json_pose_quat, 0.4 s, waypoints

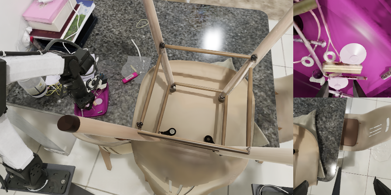R 276 -438 315, 50 2 -87, 2 -100 -1, 92. L 287 313 17, -2 0 -100, -65 -76 1, 33. Camera -93 -4 707, 53 10 -84, 11 -99 -5
{"right": {"position": [0.276, -0.438, 0.315], "rotation": [0.009, -0.966, -0.006, -0.257], "gripper": 0.092}, "left": {"position": [0.287, 0.313, 0.017], "rotation": [0.002, 0.939, -0.344, -0.009], "gripper": 0.033}}

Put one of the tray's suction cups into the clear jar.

{"right": {"position": [0.276, -0.438, 0.316]}, "left": {"position": [0.287, 0.315, 0.015], "rotation": [0.001, 0.939, -0.343, -0.012], "gripper": 0.016}}
